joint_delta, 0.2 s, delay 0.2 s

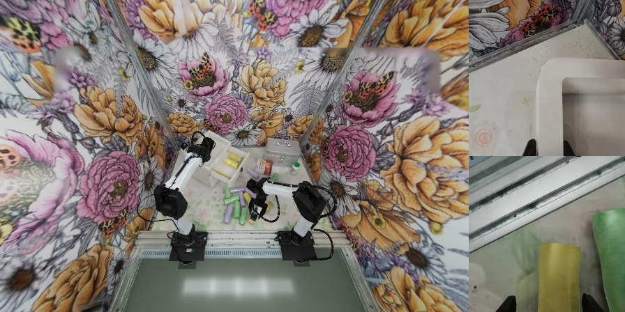R joints 45 101 58 -60 -27 -111, 119 -80 49, -45 18 -87, 45 89 -5, 53. L joints -17 98 97 -69 -44 -71, 388 309 263, 44 59 -68, 86 -50 12, 17. Camera -128 55 901, 65 -1 -76, -1 -100 1

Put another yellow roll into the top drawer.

R518530450620497530501 L500500500500500500486
